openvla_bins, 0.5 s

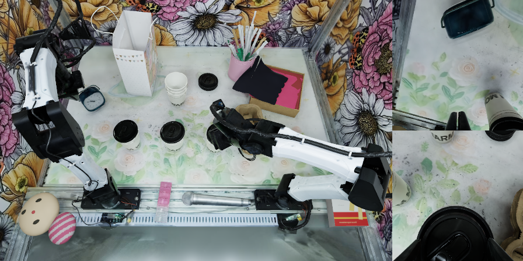R 83 2 839, -30 -12 95, 88 -43 22, 67. L -411 -115 829, -5 39 92, 93 -31 19, 5. Camera 889, 2 -46 -89

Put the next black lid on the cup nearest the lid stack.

128 129 129 129 128 129 178 128 128 128 128 128 128 13
